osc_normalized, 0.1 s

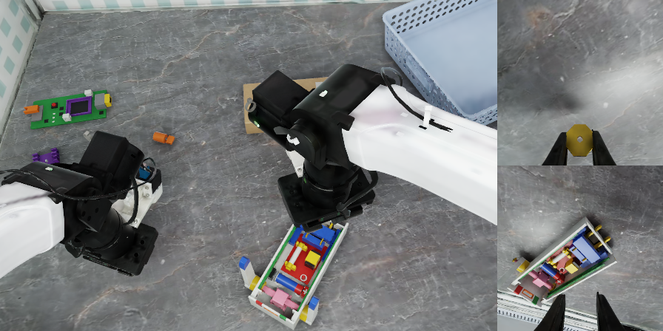R 237 -24 110, -6 3 -100, 38 -93 -5, 30. L 198 250 47, 4 0 -100, -30 -96 -2, 23. Camera -1 5 713, 47 11 -88, 6 -99 -9

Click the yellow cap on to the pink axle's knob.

[-0.017, 0.002, 0.015, 0.010, -0.002, 0.110, 0.35, 0.004, -0.044, 0.005, -0.040, 0.026, 0.105, 0.72]
